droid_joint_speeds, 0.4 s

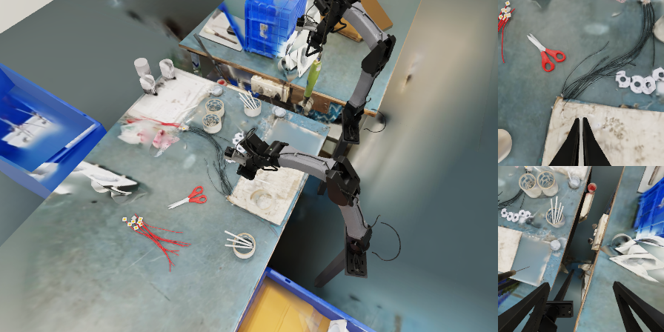R joints -41 89 110 -90 -17 -36, 268 -476 305, 46 1 -89, -3 -100 -2, 92. L joints -26 119 101 -39 -10 -13, 489 103 122, 55 -7 -83, -18 -98 -4, 5. Camera 364 702 1161, 8 -52 -85, -99 -15 0

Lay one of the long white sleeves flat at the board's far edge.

[0.00, 0.00, 0.00, 0.00, 0.00, 0.00, 0.00, -0.16, 0.29, 0.31, -0.16, 0.07, -0.05, 0.99]
